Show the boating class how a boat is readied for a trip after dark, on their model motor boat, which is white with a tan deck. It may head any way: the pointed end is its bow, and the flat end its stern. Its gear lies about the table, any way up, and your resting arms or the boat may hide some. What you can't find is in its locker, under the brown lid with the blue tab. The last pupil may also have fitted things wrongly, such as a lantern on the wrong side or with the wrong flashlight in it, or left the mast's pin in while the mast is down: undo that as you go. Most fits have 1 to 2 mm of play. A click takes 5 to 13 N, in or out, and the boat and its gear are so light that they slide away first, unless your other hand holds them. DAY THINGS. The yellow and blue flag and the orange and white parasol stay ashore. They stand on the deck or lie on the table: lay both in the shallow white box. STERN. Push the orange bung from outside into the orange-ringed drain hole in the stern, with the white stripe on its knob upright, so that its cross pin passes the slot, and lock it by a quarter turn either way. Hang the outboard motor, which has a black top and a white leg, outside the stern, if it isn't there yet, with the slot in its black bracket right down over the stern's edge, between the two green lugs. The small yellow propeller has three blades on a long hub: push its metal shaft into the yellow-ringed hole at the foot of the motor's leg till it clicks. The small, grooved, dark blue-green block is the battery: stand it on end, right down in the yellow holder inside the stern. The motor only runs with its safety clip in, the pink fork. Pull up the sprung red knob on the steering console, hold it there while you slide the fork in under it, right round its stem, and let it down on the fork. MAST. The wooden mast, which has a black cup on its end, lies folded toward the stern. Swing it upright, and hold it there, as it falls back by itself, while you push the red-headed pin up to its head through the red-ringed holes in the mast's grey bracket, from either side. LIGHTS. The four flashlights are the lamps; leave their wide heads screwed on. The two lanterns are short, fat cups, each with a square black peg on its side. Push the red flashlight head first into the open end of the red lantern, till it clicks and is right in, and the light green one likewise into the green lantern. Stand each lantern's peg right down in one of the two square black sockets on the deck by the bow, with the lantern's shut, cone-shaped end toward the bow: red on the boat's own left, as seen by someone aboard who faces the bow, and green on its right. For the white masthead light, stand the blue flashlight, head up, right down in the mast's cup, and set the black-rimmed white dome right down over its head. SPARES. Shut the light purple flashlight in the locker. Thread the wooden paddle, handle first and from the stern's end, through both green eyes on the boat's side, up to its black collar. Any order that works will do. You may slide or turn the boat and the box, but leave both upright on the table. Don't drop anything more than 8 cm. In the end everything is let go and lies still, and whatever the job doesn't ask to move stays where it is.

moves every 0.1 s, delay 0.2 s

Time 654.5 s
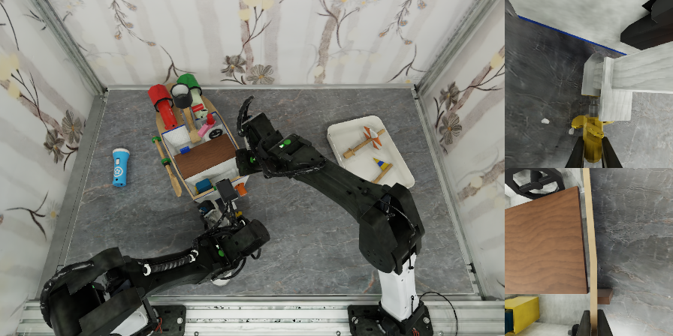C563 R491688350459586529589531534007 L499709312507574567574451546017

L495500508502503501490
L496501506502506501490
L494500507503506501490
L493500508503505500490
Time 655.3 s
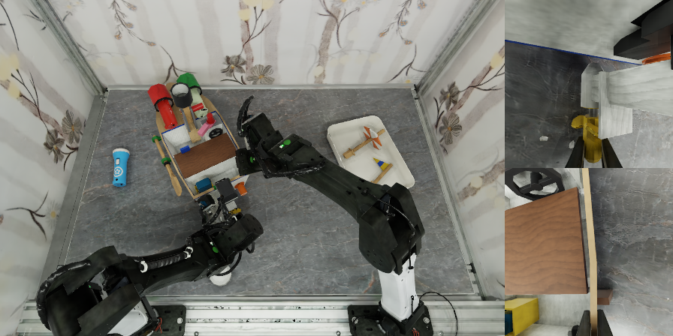C563 R491688351459586530589531534007 L498709314511573567578452540017

R501501498 L496500502
R501501498 L497501501
R501501498 L497501501
R501500498 L497500501
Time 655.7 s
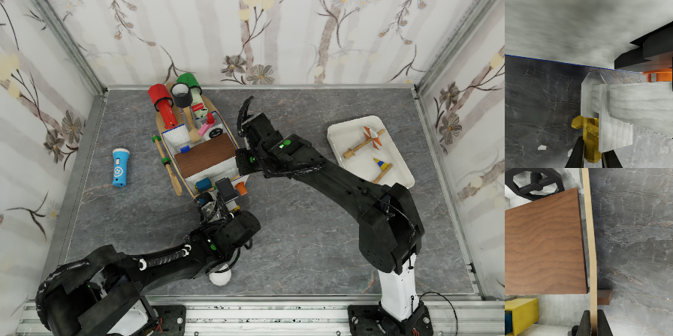C563 R491688351459586530589531534007 L497709316511573568578451540017

R501500498 L497501500
R501501498 L497501500
R501501498 L497501500
R501500498 L497501500
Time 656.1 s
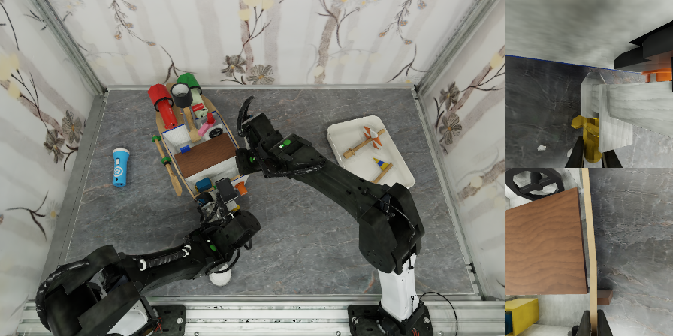C563 R491688351459586530589531534007 L497709316511572568578451539017

R501500498 L497500500
R501500498 L497500500
R501500498 L497501500
L497501500
L498500500
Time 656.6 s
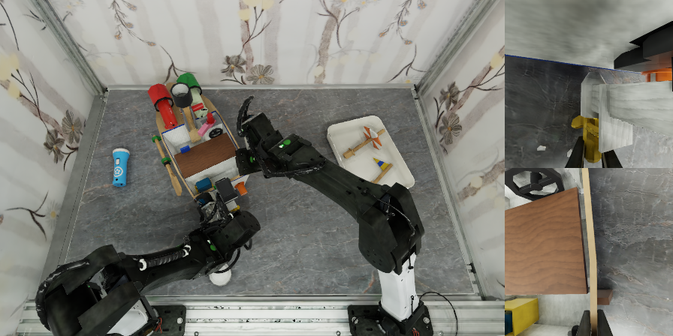C563 R491688351459586530589530534007 L497709316511572568578451539017

L500499500500500500490
L500499500500500500516
L500500500500500500516
L500500500500500500514
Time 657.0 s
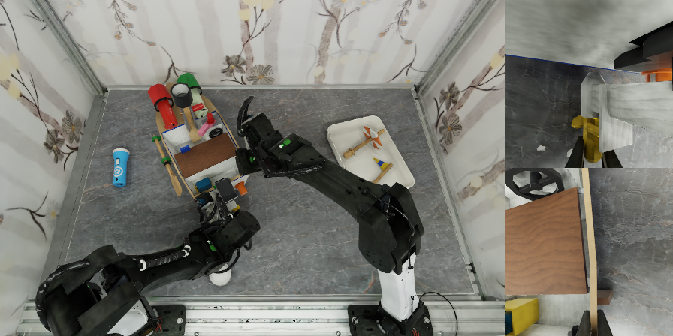C563 R491688351459586530589530534007 L497709316512572568578450539018

L501500497
L501501496
L501501496
L501501496
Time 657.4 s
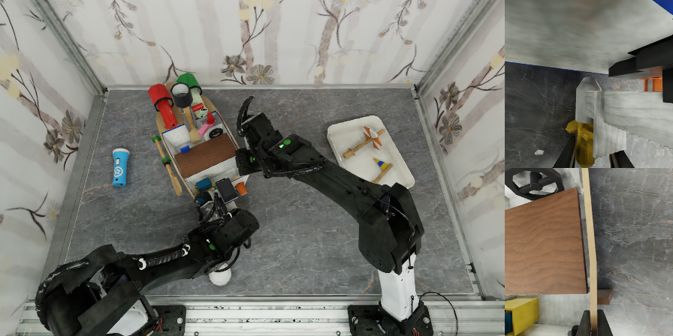C563 R491688351459586530589530534007 L497708317511572569577449540032

L501501496
L500501497
L500501498
hold
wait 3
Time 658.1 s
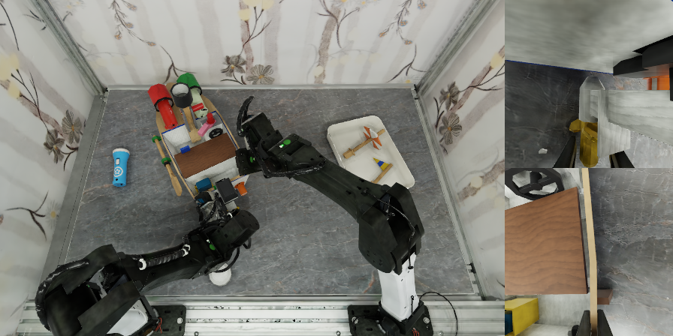C563 R491688351459586530589530534007 L497709316511572568577451540032

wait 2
L499488490
L497478480
L489469472500502499500
L479469470500501500500
L464479473500502503518
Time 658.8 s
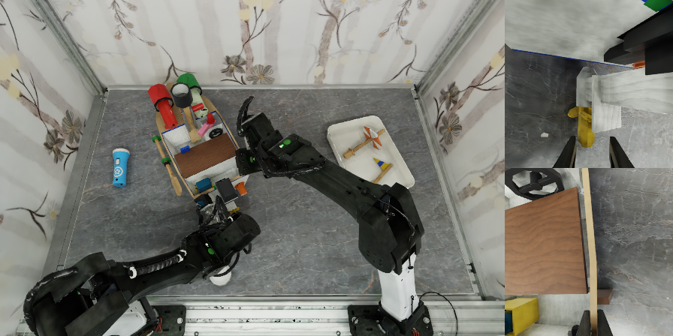C563 R491688351459586530589530534007 L498704312514571569578449537032

L457487476500504506518
L455492480500506507510
L451486487502510507500
L446481492502514506500
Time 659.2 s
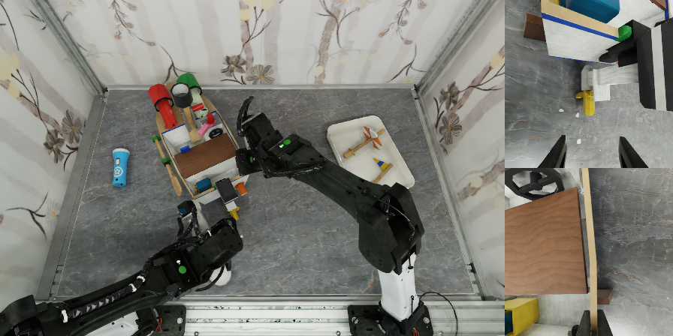C563 R491688351459586530589531534007 L490693305518568571577445532049

L445478501503519507500
L451478507502524508500
L468485512500527509500
L485483515500530506500
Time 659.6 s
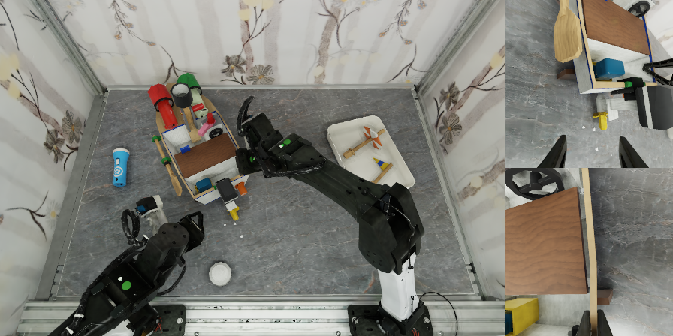C563 R491688351459586530589531534007 L468682306518561577578443527049

L499474520504532501500
L509479515505527499500
L507477520507523498500
L505475525508522498500
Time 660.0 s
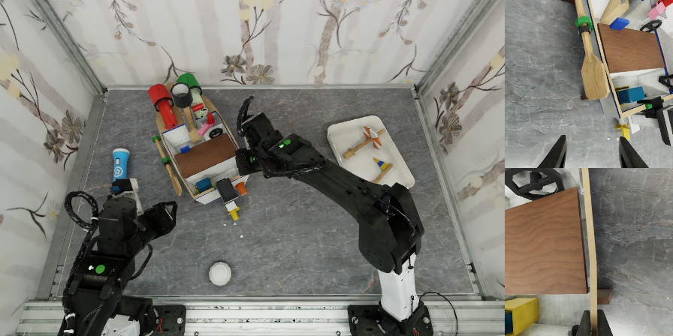C563 R491688351459586530589531534007 L454680313523566572586451517049

L496468536510519498500
L498473529509515498500
L501474530510515498500
L500471533511514498500
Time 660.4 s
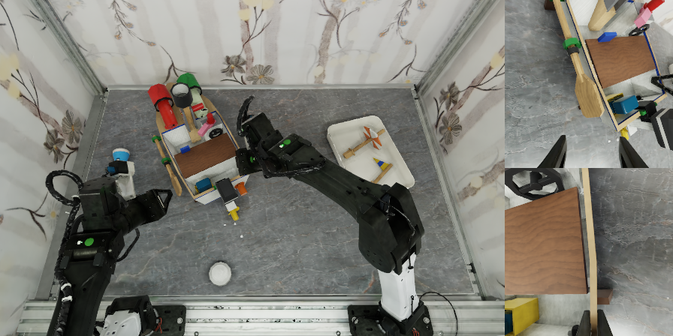C563 R491688351459586530589531534007 L452677318532566568587451507049

L495468543511514498500
L497473534511511498500
L499475533510511498500
L499473536510511498500
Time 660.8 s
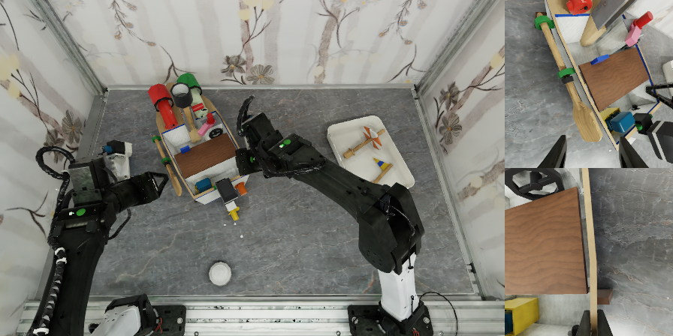C563 R491688351459586530589531534007 L449673327538564566587451498049

L495471546510512498500
L497478534508510498500
L498480531508510498500
L499480533507510497500
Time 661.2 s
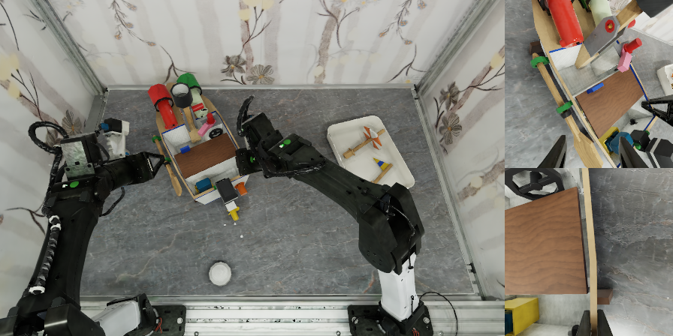C563 R491688351459586530589531534007 L447668338542561567587451490049

L497477542507510497500
L498482532506508497500
L500484530505508497500
L501484532505509497500
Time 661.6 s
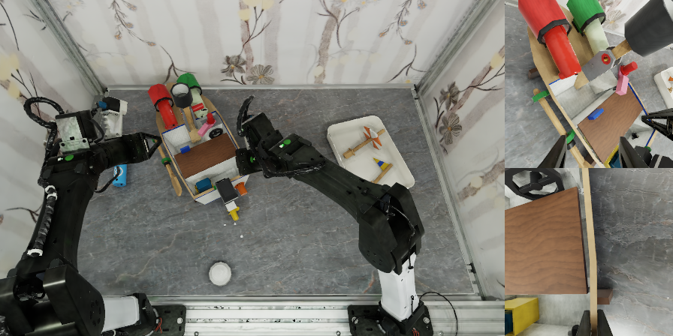C563 R491688351459586530589531534007 L445664349546559566586452483049

L500482540505509497500
L501487531505508497500
L504490523504508496500
L505490519503508496500
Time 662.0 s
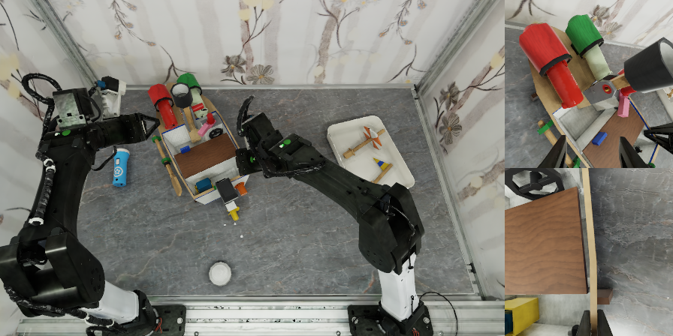C563 R491688351459586530589531534007 L443661360548557566586454478049

L505489522504507496500
L504490520503507497500
L505493515503506497500
L504493513502506496500
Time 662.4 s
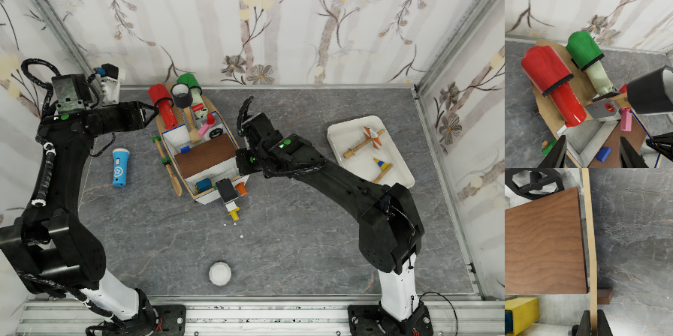C563 R491688351459586530589531534007 L442659367550556566585454475049

L505495511502506496500
L506494511502506496500
L506495511503506496500
L506495511503505496500
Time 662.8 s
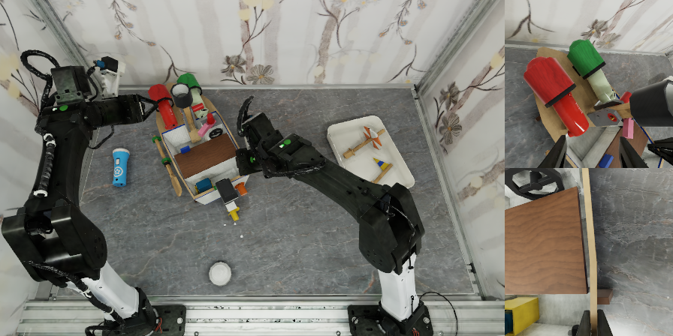C563 R491688351459586530589531534007 L441658371551556565585454473049

L506495508503505496500
L507496506502505496500
L507496504502505496500
L507495504503505496500
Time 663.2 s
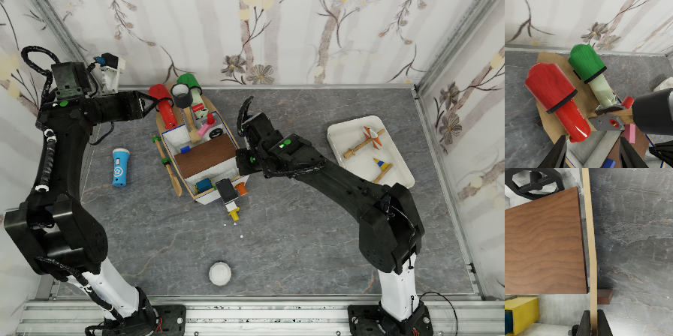C563 R491688351459586530589531534007 L441658373551556565585454473049

L507496504503505497500
L507496504503505497500
L505496504503504497500
L504497502502503498500
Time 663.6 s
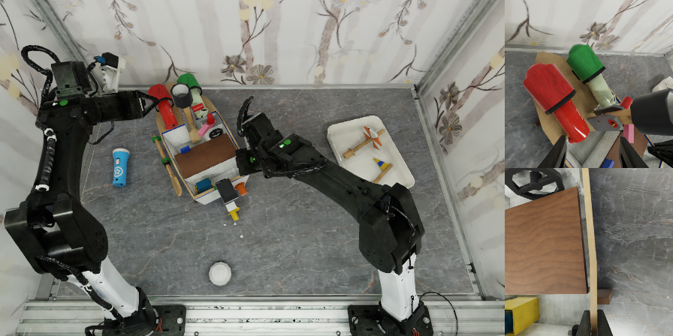C563 R491688351459586530589531534007 L442657373553556564584453472049

L502497502
L500497502
L499498502
hold
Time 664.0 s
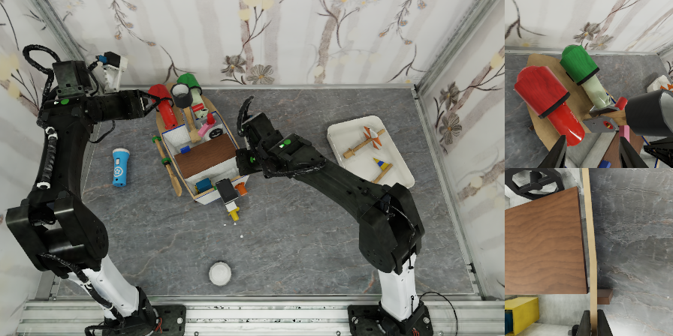C563 R491688351459586530589531534007 L443657373556554563582452469049

hold
hold
R500497503499501500494
R501494505498501499494
R498492499497503499494
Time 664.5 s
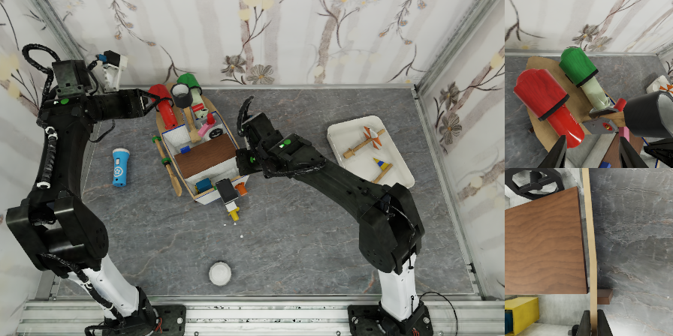C563 R491688351459586530589531534007 L443656373556553564582452468049

R494490496497506499494
R487491490500512501494
R483491484502517501494
R479492477503522502494
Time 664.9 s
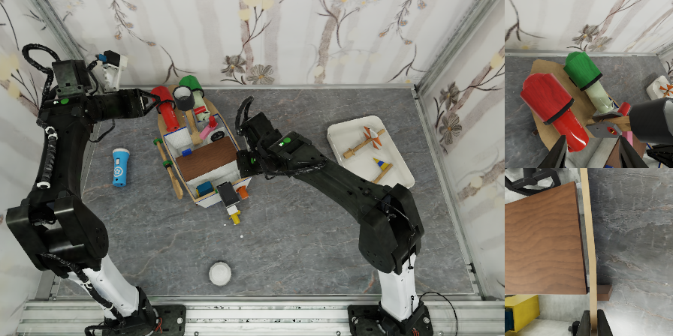C563 R492688347462589525590530531007 L443656373556553564582452468049

R478492472504526502494
R477492473504529502494
R476492474505532502494
R477491478505534502494
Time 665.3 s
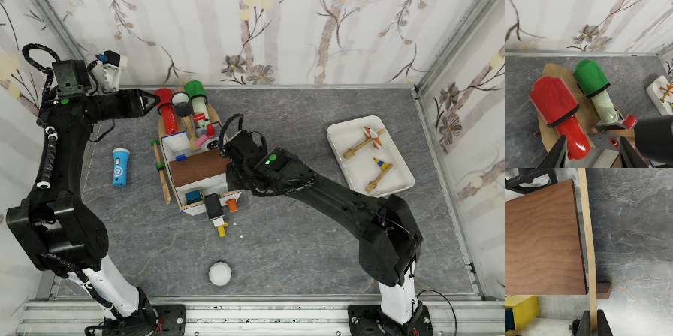C563 R487688337468590528595529515007 L443656373556553564582452468049

R478491483505534502494
R483491497506528503494
R487491504507528503494
R489491507507527503494
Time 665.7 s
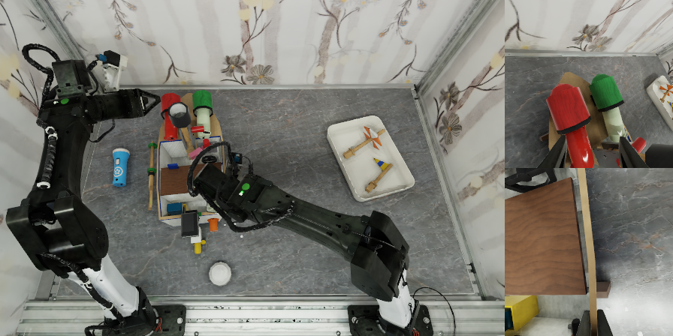C563 R479688323476591533596527494007 L443656373556553564582452468049

R488491510507527503494
R492492513508527502494
R495493513509525502494
R499493515509523502494
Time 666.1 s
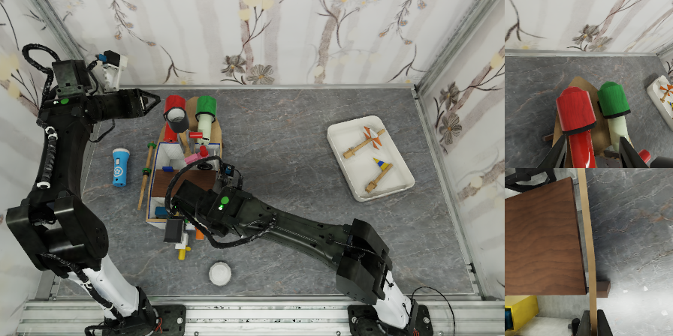C563 R473688318480591535594527482007 L443656373556553564582452468049

R502494518509522501494
R503494520510521501494
R502496521511520501494
R504497522511518501494
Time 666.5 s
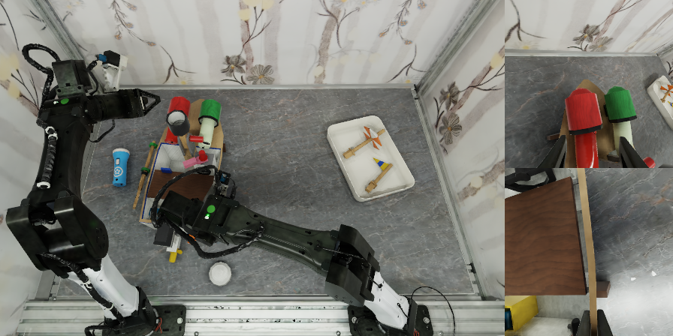C563 R470689315484591537593527474007 L443656373556553564582452468049

R505498523512517501494
R505500525512515501494
R505500525512514501494
R505500526512513500494
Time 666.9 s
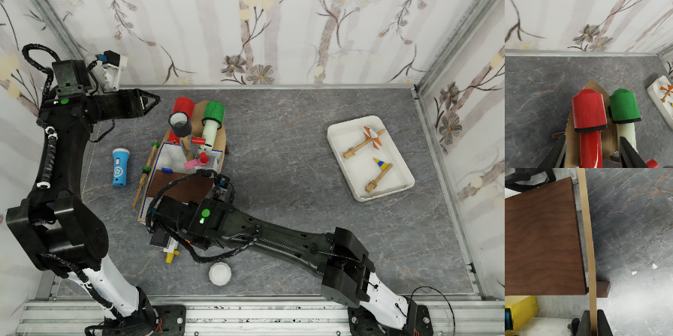C563 R470689313486591538591527469007 L443656373556553564582452468049

R505500526512513500494
R505500526512513500494
R505500526512513500494
R505500527512513500494
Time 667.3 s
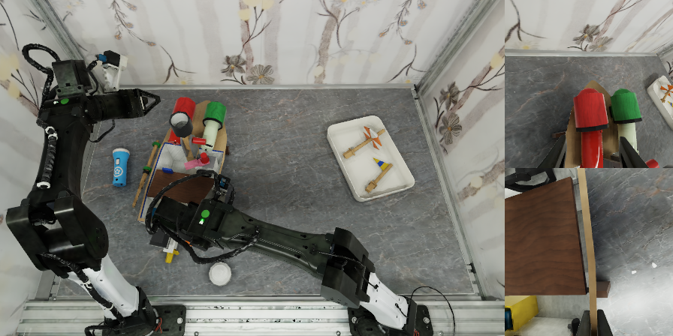C563 R470689313486591538591527469007 L443656373556553564582452468049

R505500526512512500494
R505500526512511500494
R506500525511510499494
R506500524511508498494
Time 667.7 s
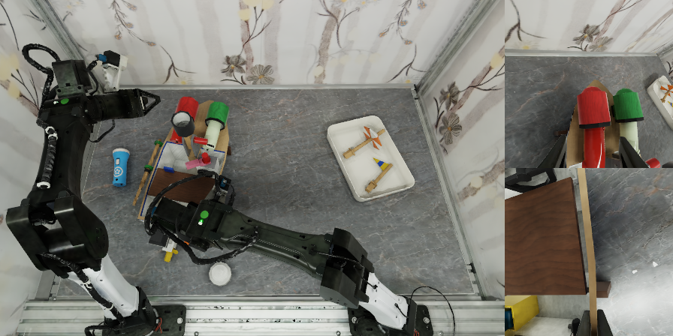C563 R470689313486591539590528466007 L443656373556553564582452468049

R507500522510506497494
R507500519509504497494
R507500517507503497494
R507500514506501497494
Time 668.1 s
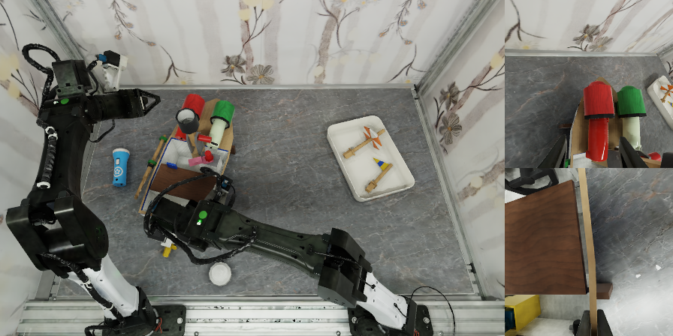C563 R470688315487589543587531462007 L443656373556553564582452468049

R506500512505501497494
R506500510504500497494
R505500508503499497494
R504500506502499497494
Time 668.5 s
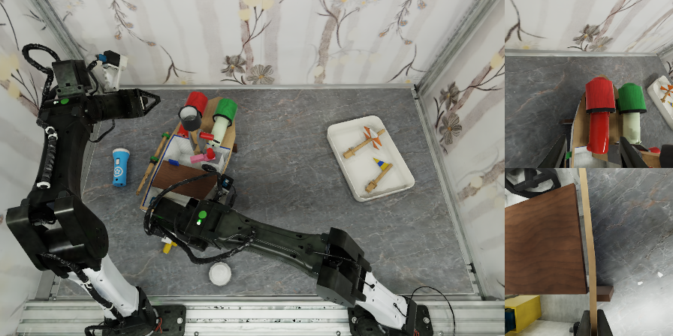C563 R471688317489588547586532461007 L443656373556553564582452468049

R504500504501498497494
R503500503501498498494
R503500502500498498494
R502500501
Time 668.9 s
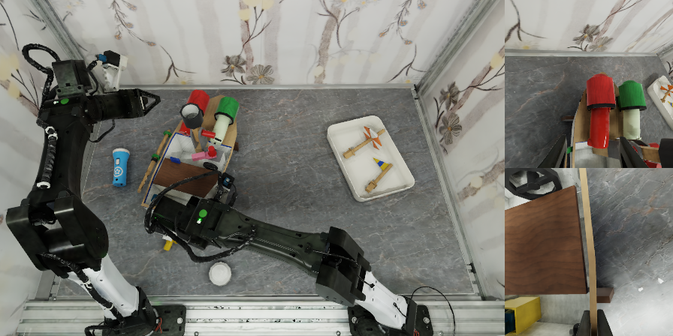C563 R471688319490587549586532460007 L443656373556553564582452468049

R502500500500498498494
R501500498499498498494
R501500497
R501500497
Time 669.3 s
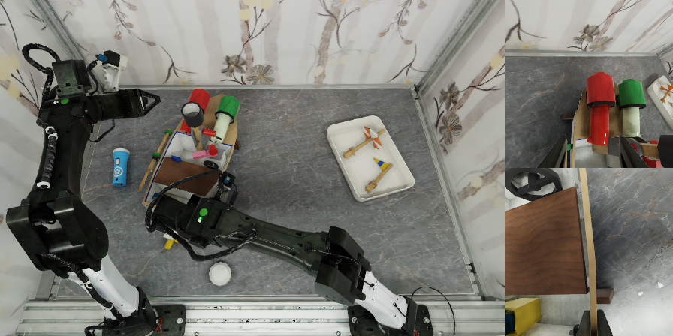C563 R472688320491586550586532460007 L443656373556553564582452468049

R500500497
R500500497
R500500497
R500500497
R499500497
R499500497
R499500497 L509512497500501500500
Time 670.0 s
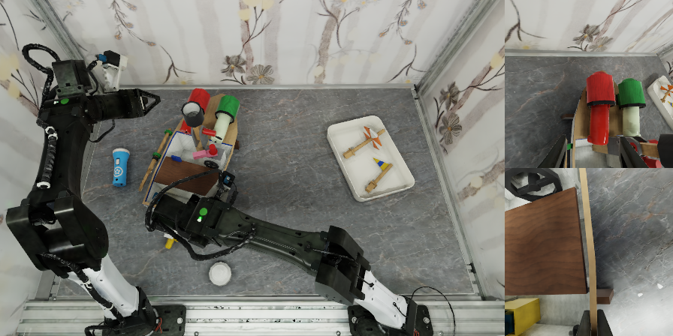C563 R472688320491586550586532461007 L443656373556553564582452468049

R499499497 L517524494499502500500
R499499497 L521530492
R499500497 L524526491500503500500
R499500497 L521514494504502501500
R499499497 L518507495506501501500
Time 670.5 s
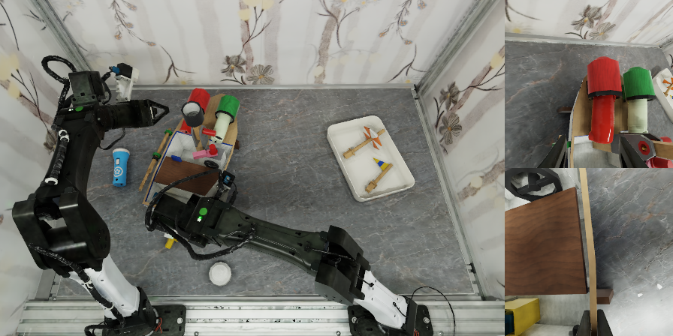C563 R472688320491586550586531461007 L448667371558556559581450469049

R499500497 L515501496506501501500
R499500497 L512497499506500501500
R499500497 L510495502506500501500
R499500498 L509497501505500501500
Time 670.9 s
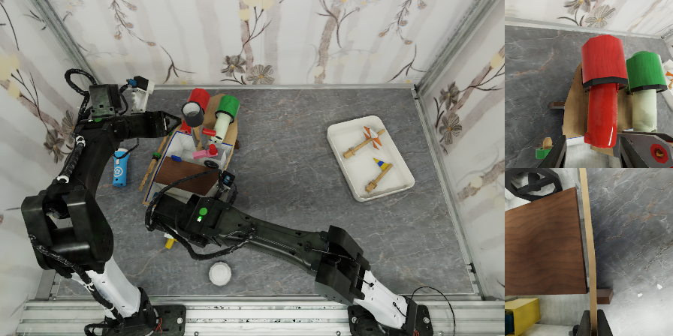C563 R472688320491586550586531461007 L453675369559557557580450467049

R499499498 L509497500504500500500
R499500497 L508499499
R499500498 L507500499
R499500498 L507501499
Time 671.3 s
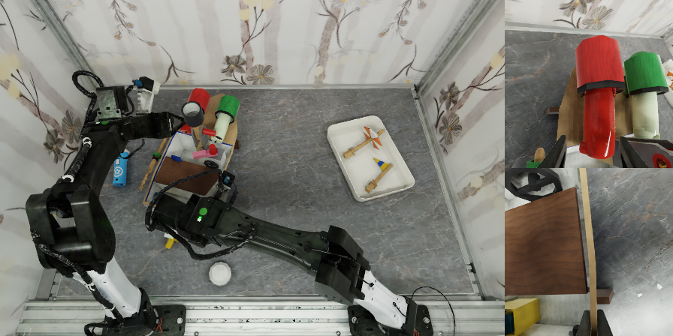C563 R472688320491586550586531461007 L456676370560556558580451465049

R499500498 L507501499
R499500498 L505500499
R499500498 L503500498
R499500498 L501499498
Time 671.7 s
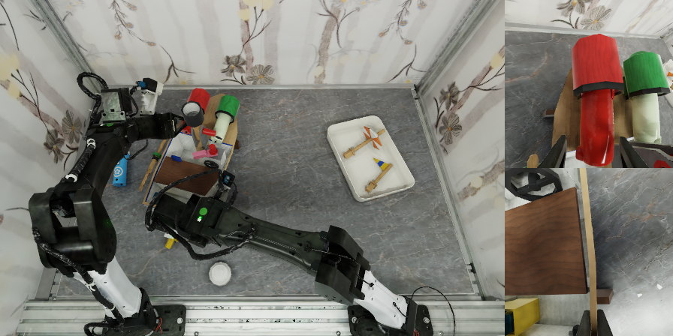C563 R472688320491586550587531461007 L458677371560555559580452464049

R499500498 L501499498
R499500498 L501499497
R499500498 L501499497
R499500498 L501499497
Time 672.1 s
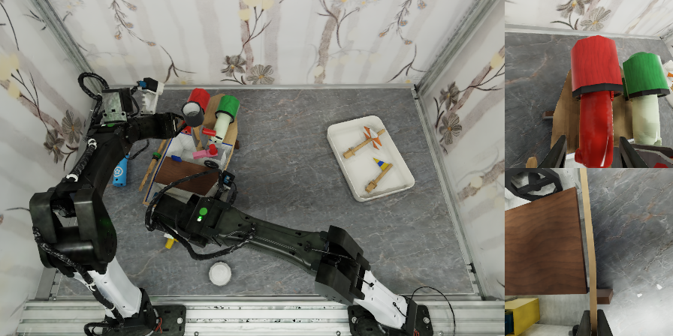C563 R472688320491586550587531461007 L458677371560555559580452464049

R499500498 L501496498
R499500498 L501494499
R499500498 L501493500
R499500498 L501494500
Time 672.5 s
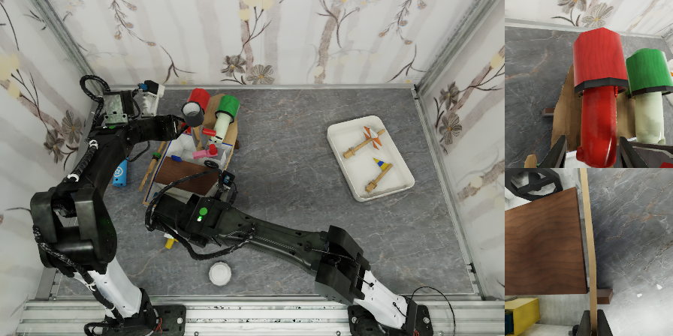C563 R472688320491586550587531461007 L458679370559555559580451465049

R499500498 L500497500
R499500498
R499500498
hold
